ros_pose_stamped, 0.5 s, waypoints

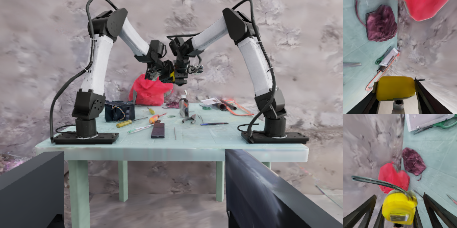R 486 -15 192, 86 5 -51, -51 -6 -86, 91. L 486 18 192, 74 -53 -41, 52 5 86, 60. Camera -657 30 236, 98 0 -21, 0 -100 0
right_pose: {position: {x: 0.4861, y: -0.0149, z: 0.1918}, orientation: {x: -0.640, y: 0.589, z: -0.345, w: 0.353}}
right_gripper: {position: 0.0910}
left_pose: {position: {x: 0.4863, y: 0.0177, z: 0.1920}, orientation: {x: 0.672, y: 0.506, z: 0.159, w: 0.517}}
left_gripper: {position: 0.0595}

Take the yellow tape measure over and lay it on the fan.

right_pose: {position: {x: 0.4511, y: -0.0048, z: 0.2068}, orientation: {x: -0.643, y: 0.588, z: -0.342, w: 0.352}}
right_gripper: {position: 0.0917}
left_pose: {position: {x: 0.4863, y: 0.0217, z: 0.1960}, orientation: {x: 0.673, y: 0.503, z: 0.155, w: 0.519}}
left_gripper: {position: 0.0384}
